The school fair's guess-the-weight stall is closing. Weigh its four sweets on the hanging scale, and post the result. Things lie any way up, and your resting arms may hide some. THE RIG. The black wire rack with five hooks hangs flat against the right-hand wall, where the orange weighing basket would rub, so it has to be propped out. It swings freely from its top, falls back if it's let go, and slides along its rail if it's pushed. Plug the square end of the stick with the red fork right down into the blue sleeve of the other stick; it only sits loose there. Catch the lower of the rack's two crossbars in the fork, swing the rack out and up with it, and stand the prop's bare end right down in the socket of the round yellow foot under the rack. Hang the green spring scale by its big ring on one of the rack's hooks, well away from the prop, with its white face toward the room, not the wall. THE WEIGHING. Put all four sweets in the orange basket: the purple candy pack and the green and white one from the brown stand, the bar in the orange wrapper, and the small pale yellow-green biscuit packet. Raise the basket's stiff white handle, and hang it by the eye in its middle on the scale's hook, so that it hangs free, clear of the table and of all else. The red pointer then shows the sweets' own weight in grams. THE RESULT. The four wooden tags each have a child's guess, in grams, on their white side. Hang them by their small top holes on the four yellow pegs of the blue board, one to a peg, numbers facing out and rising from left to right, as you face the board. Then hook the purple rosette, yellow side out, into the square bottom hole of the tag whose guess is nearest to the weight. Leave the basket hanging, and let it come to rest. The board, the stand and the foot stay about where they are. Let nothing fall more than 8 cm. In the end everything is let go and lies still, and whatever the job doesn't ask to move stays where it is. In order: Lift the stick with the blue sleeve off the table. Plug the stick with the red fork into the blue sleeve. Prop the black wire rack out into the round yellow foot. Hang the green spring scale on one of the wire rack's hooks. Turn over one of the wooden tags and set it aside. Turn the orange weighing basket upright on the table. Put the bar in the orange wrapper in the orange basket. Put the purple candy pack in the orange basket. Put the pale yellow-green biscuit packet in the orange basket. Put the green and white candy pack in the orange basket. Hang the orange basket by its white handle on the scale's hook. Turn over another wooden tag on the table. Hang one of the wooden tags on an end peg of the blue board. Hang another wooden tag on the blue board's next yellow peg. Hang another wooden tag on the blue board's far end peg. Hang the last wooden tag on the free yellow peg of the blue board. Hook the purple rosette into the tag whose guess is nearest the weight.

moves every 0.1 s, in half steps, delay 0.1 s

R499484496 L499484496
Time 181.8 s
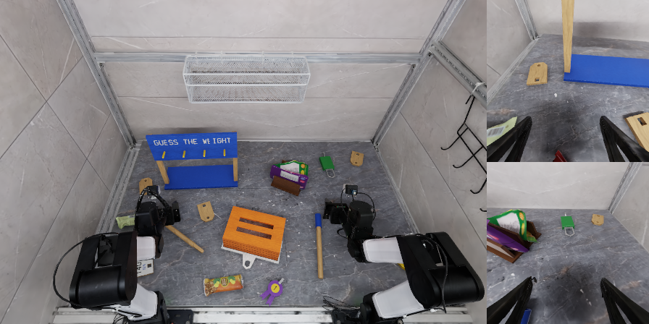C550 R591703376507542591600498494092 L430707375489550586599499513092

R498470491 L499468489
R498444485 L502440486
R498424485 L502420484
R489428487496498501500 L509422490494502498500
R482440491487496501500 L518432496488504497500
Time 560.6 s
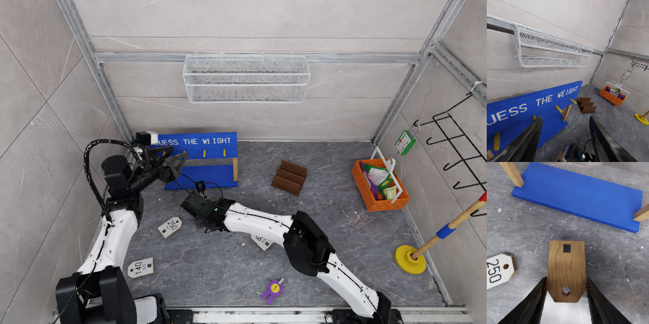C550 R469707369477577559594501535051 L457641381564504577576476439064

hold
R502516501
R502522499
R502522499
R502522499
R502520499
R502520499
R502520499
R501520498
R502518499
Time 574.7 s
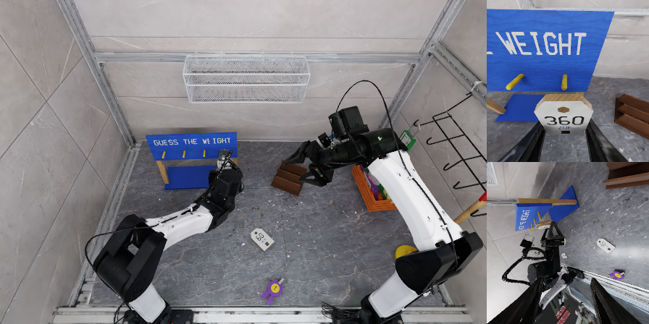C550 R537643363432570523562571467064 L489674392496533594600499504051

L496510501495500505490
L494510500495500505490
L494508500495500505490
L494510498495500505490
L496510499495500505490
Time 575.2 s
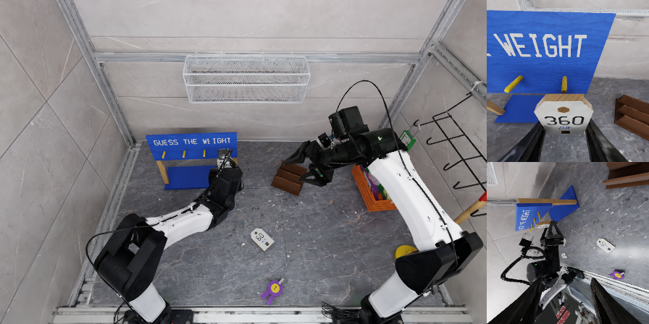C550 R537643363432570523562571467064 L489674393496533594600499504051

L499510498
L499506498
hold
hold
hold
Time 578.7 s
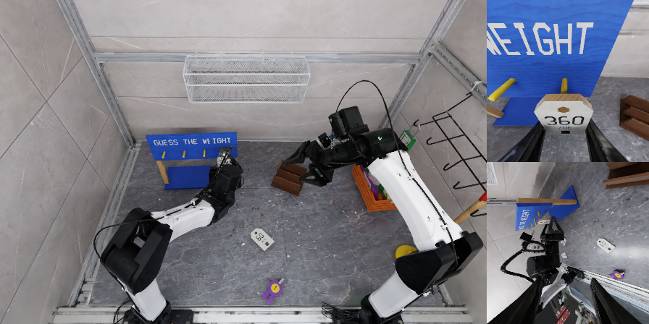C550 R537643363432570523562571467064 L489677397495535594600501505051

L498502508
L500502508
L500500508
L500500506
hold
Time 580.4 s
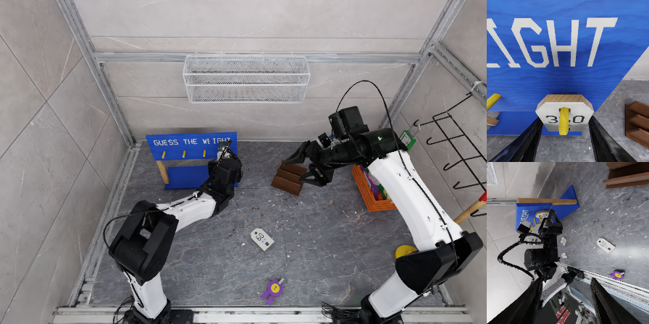C550 R537643363432570523562571467064 L488677403495535594600501505062

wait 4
L502494476
L506486452
L493482426495502505500
L479476406491502512500
L447490428482504522516
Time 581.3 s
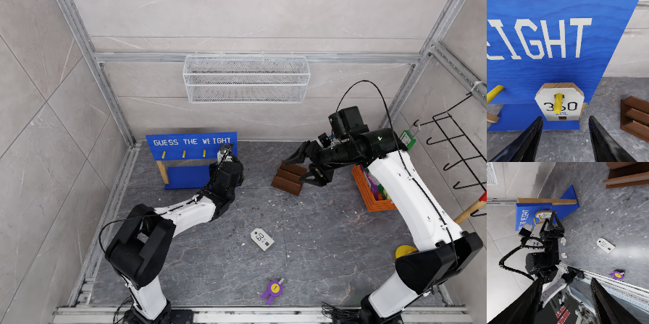C550 R537643363432570523562571467064 L489676396498536593600502501062

L422512457473504532516
L411544470460508541509
L409566470453512544500
L418562460450520541500
L424548451451524537500
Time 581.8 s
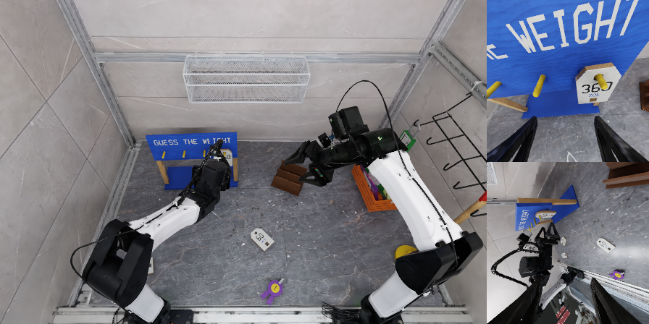C550 R537643363432570523562571467064 L474679392492551586598521497077

L426540443450526532500
L428536435451528528500
L434532429450530524500
L436530421449530520500
L460520433462524513500
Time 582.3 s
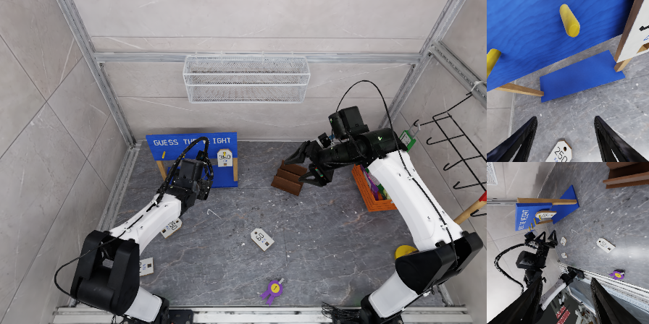C550 R537643363432570523562571467064 L458687383492571569592533477077

L463520428460526510500
L461522421459528508500
L466516433465522505500
L461518430461522506500
L464524426457528505500
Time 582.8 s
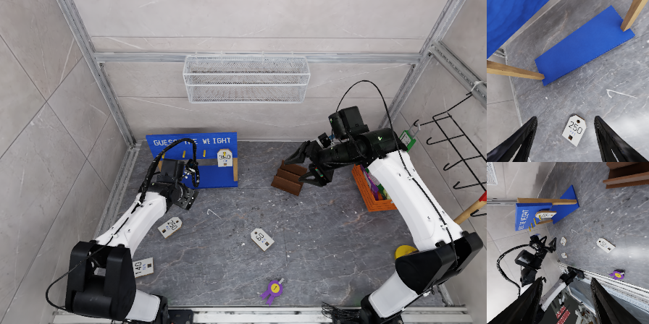C550 R537643363432570523562571467064 L448690374494584554586531461077

L456532422451532506500
L451544419447532507500
L458550416444536502500
L463552412441538497500
L468548411444536491500
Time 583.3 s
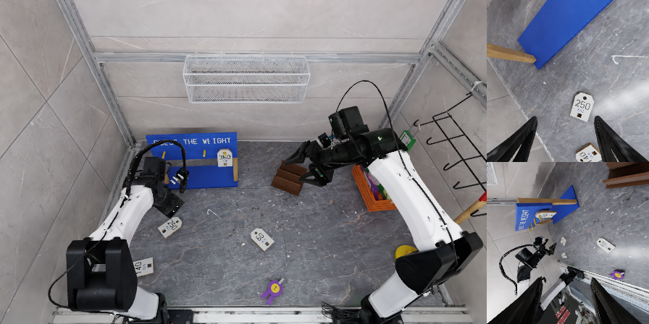C550 R537643363432570523562571467064 L437696365498595532578522441077

L477540413449534489500
L492532421456530486500
L506532438466522489500
L515532450476516489500
L517534459482510491500
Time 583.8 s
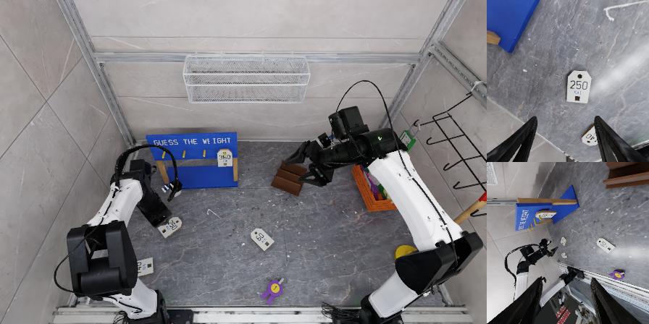C550 R537643363432570523562571467064 L432701358504599515568508427077

L517534461484506492500
L517538461483502493500
L514538462483500493500
L516538463483500493500
L514536464483500493500
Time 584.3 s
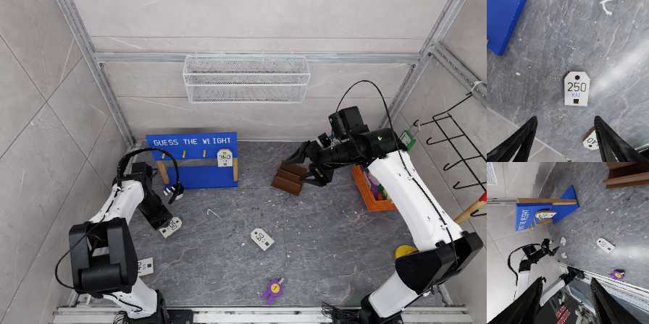C550 R537643363432570523562571467064 L432704357505599514567507426077

L516532463483500493500
L514526462483500493500
L515520460485500494500
L513518460485500494500
L515518460483500493500
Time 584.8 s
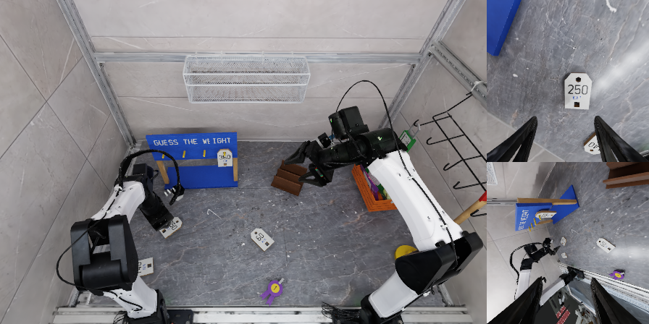C550 R537643363432570523562571467064 L432706358505599514567507426077

L515516460483500493500
L514514464485500494500
L510510472489500495500
L505506481493500496500
L503500490
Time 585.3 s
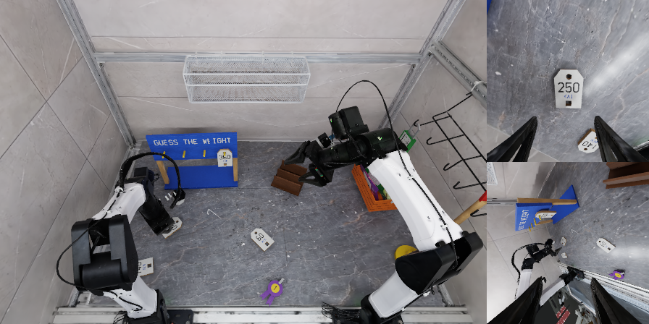C550 R537643363432570523562571467064 L434708353508599507567500425077

hold
hold
hold
hold
L501516504
L504534509
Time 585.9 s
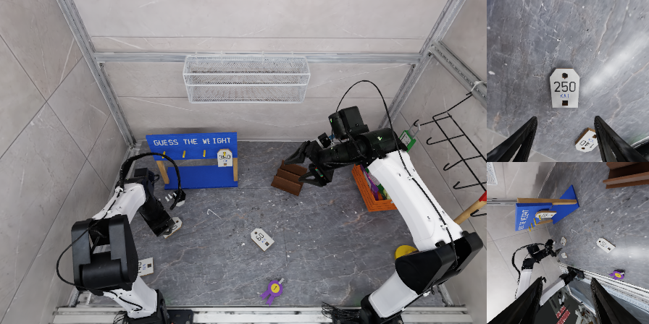C550 R537643363432570523562571467064 L434709352509599506567499425077

L504532509
L502534515
L504530518
L502524517
L502526515
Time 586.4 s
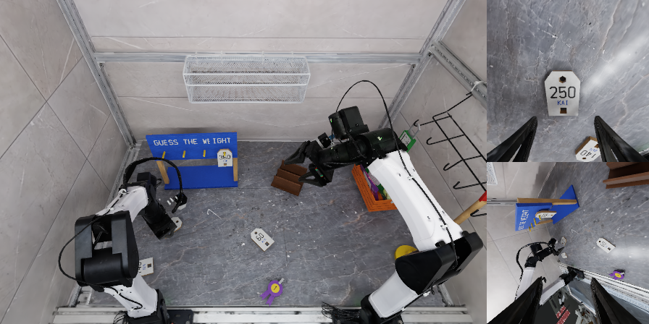C550 R537643363432570523562571467064 L435714352509599506566498425077

L500524515
L503524513
L503524513
L503522513
L501524513
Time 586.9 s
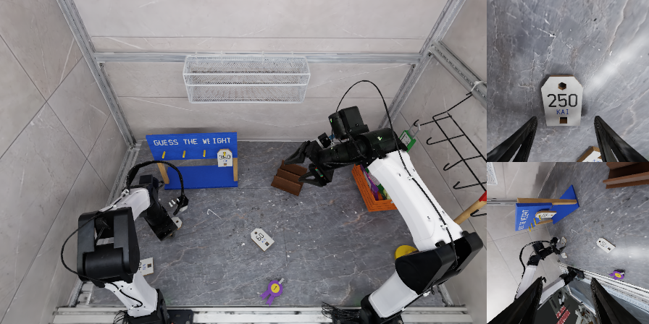C550 R537643363432570523562571467064 L435718353509599506566499425077

L501520511
L501514511
L501508511
L500506508
L500506506
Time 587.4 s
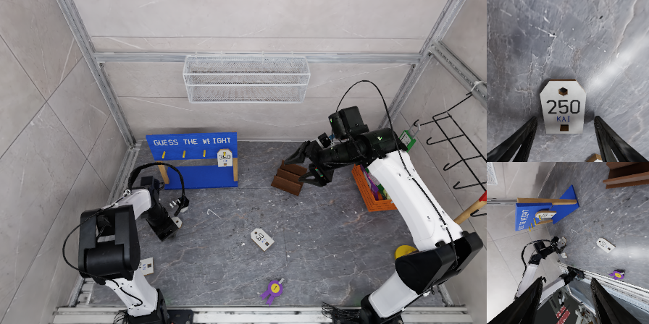C550 R537643363432570523562571467064 L435720354509599507566499425077

L501506504
L499504502
hold
hold
L498500499499500502460
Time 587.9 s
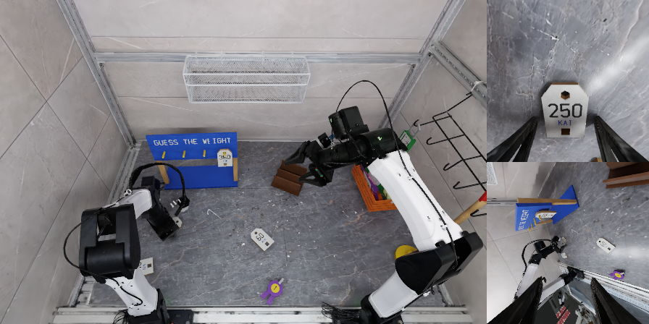C550 R537643363432570523562571467064 L435721354509599507567500425077

L498500499498500501460
L498500499498500501460
L498500499499500502460
L498500499499500502460
L498500499499500502460
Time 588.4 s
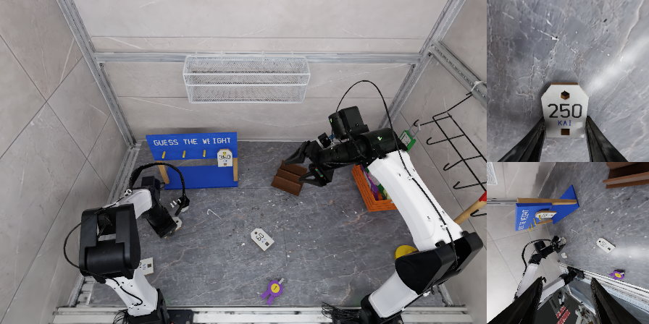C550 R537643363432570523562571467064 L435721354509599507567500425051

L498478499
L498458499
L498430499
L499406504
L498416506
L499440502
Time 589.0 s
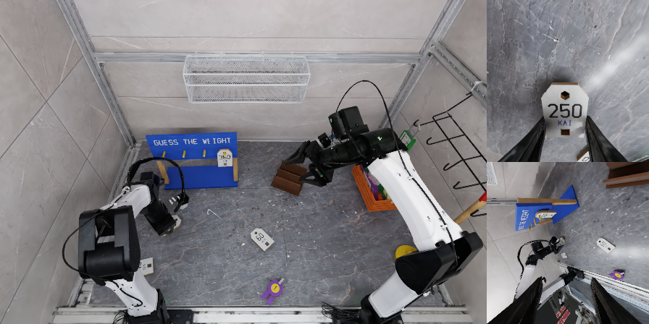C550 R537643363432570523562571467064 L435712355508599506567499425051

L499470496
L499482496
L499480502
L498480506
L497482510
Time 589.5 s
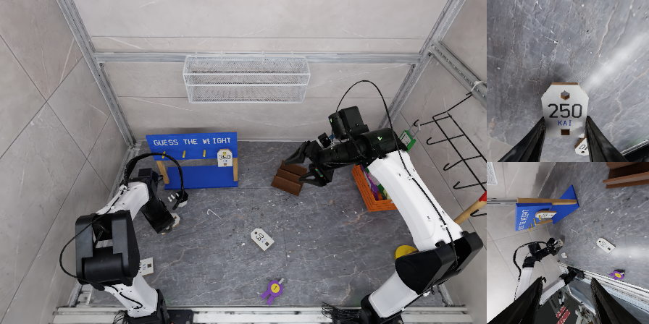C550 R537643363432570523562571467064 L435710353508600505567498425051

L497488510
L498496506
hold
hold
L502506517509498504490
L505512535516494508490
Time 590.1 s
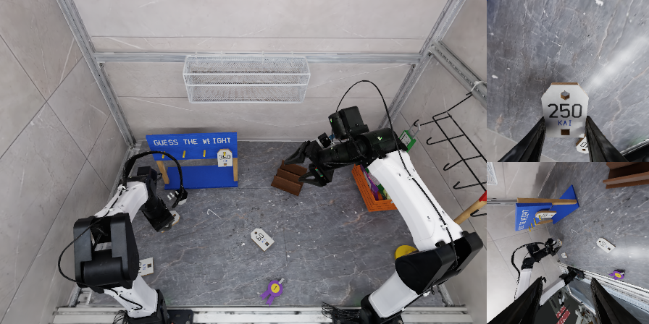C550 R537643363432570523562571467064 L435708354508599507567500425051

L511516559530490512490
L517520571540486515490
L519514577546482514490
L521504586552480514490
L521492592558478509490
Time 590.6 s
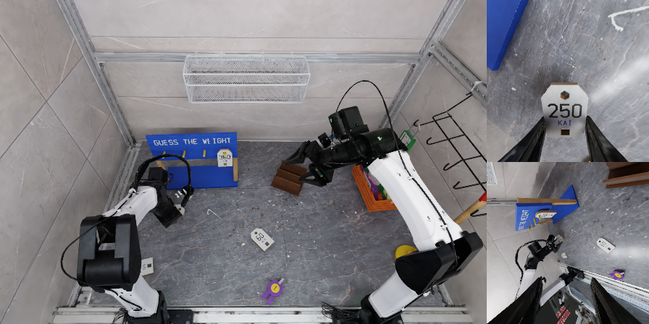C550 R537643363432570523562571467064 L440712364499597526569520430051

L523484593561476506490
L526474588562476502490
L529466584563474498490
L533456579564474494490
L534448575565476490490
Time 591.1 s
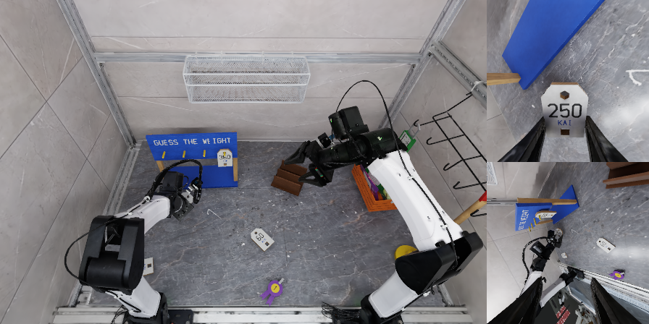C550 R537643363432570523562571467064 L447711377493585553575539447051

L534440567566476486490
L536434561567476482490
L536428553566476478490
L537422549566478476490
L535416540565478472490
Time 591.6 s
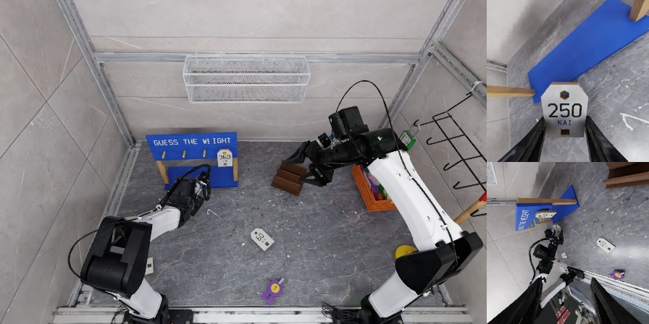C550 R537643363432570523562571467064 L456705384492566574583546467051

L534412534564480469490
L535408526563480465490
L532406519564482463490
L530406510562482461490
L528404503561484458490
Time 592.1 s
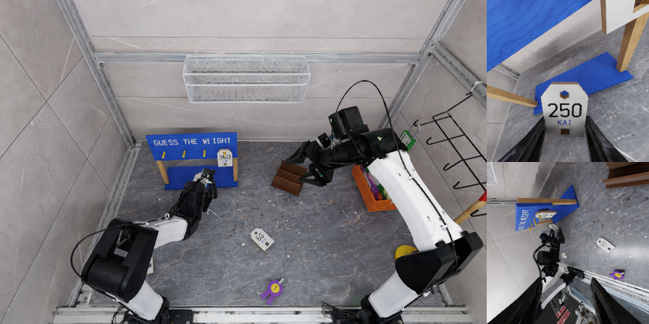C550 R537643363432570523562571467064 L464696387495545589591538486051

L524402496559484456490
L521398491560486454490
L517400484558488451490
L516402479556488451490
L509410488550490453490
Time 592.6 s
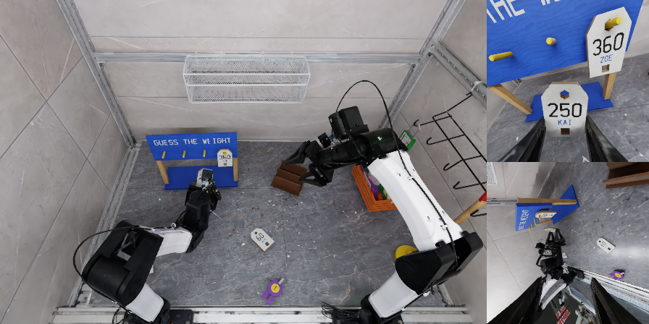C550 R537643363432570523562571467064 L471686385497522598598519498051

L504418499547492456490
L494436513535492468490
L491460518526494478490
L492478521516496488490
L494478523515496491490
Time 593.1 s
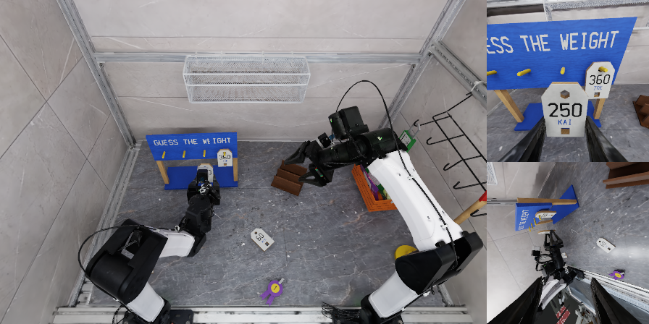C550 R537643363432570523562571467064 L472679386497509600600504503051

L493474525515498491490
L495476526514498493490
L496480524512500493490
L499480518512500493490
L501480513512500495490
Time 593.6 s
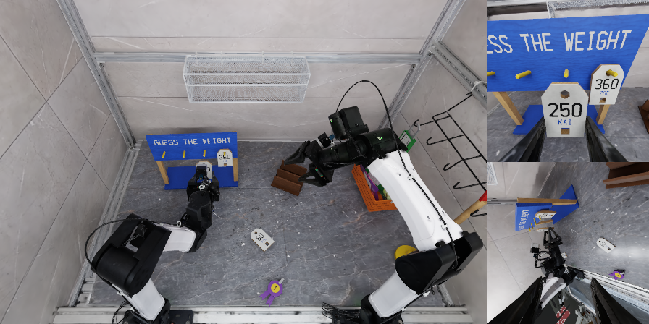C550 R537643363432570523562571467064 L471678389495508600600503505051

L502480509512502495490
L500482508512502495490
L500482508512502495490
L500482508512500495490
L500482506512500495490
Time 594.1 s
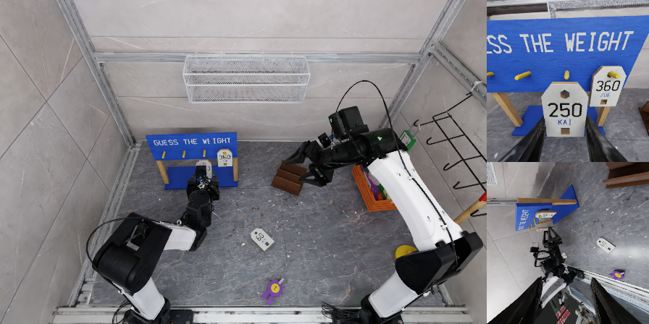C550 R537643363432570523562571467064 L471678390495507600600502505051

L501480502509500496490
L502482501507500496490
L500488500
L500494500
hold
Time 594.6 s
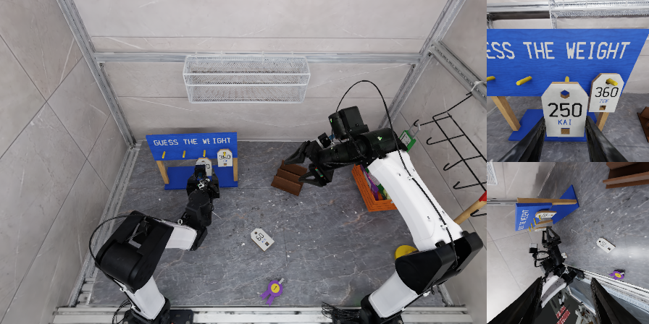C550 R537643363432570523562571467064 L471675391495502600600500505051

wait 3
L501502504
L501502511
L500504515
L499510518
L501516513
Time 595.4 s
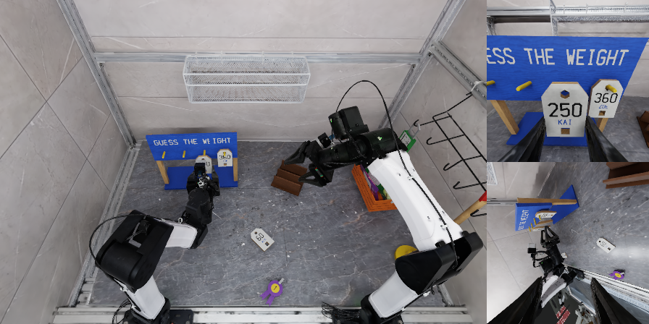C550 R537643363432570523562571467064 L471674392495501600600499505051

L502516507
L501512502
L501512502
L501512502
L501512502
L500512500
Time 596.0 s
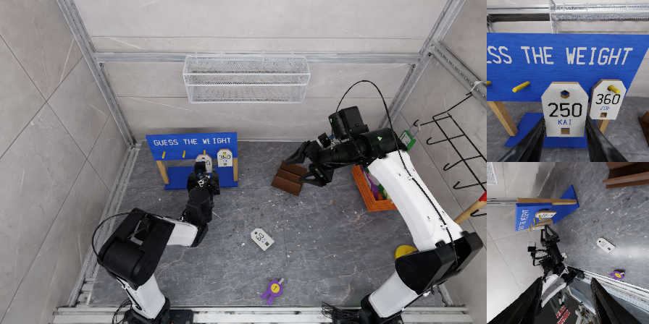C550 R537643363432570523562571467064 L471674393495501600600499505051

L500508500
L500506500
L500504500
hold
hold
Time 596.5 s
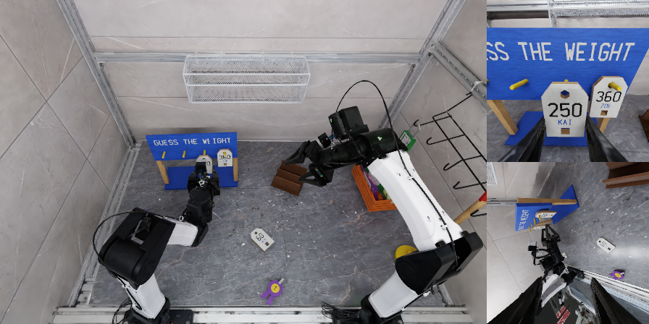C550 R537643363432570523562571467064 L471676393495503600600500505051

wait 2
L499500502
L498500506
L498500508
L499500510
L500500506
hold
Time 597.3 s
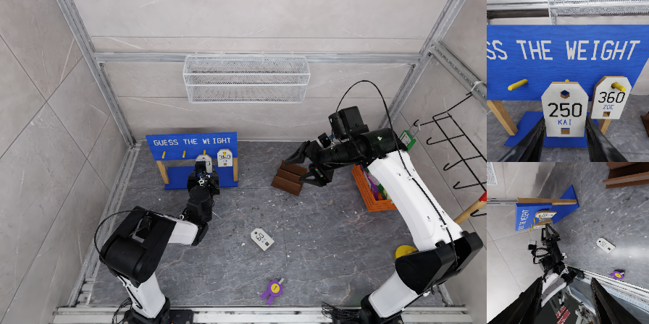C550 R537643363432570523562571467064 L471676395495503600600500505051

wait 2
L501498502
L500498506
L500498508
L500498508
L500500508
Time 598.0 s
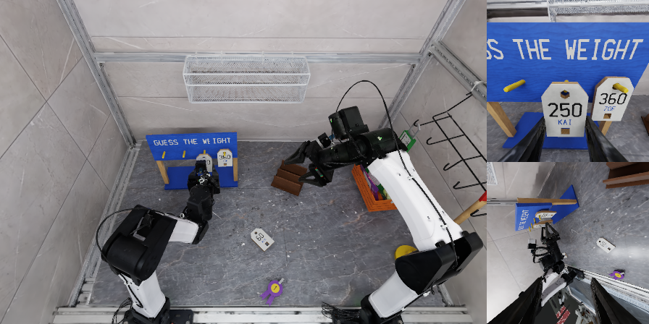C550 R537643363432570523562571467064 L471676396495503600600500505051

L500500508
L500502506
hold
hold
hold
